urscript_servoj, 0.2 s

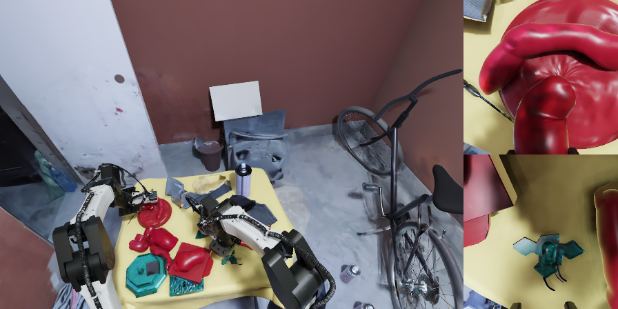R joints 35 103 76 -64 0 -16, 263 -45 78, -1 -1 -100, 78 -63 0, 28. L joints 13 122 98 -50 16 96, 473 295 73, 33 -20 -92, -94 -13 -30, 32. Camera -63 -48 889, 69 -4 -72, -8 -100 -2
servoj([0.6156, 1.8023, 1.3272, -1.1131, -0.0001, -0.2782]) # right
rq_move(179) # right
servoj([0.2344, 2.1340, 1.7157, -0.8684, 0.2759, 1.6696]) # left
rq_move(169) # left

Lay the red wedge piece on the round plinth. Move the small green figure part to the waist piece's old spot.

servoj([0.5996, 1.7958, 1.3097, -1.1016, 0.0004, -0.3053]) # right
rq_move(180) # right
servoj([0.2351, 2.1826, 1.6935, -0.8603, 0.2705, 1.6624]) # left
rq_move(189) # left
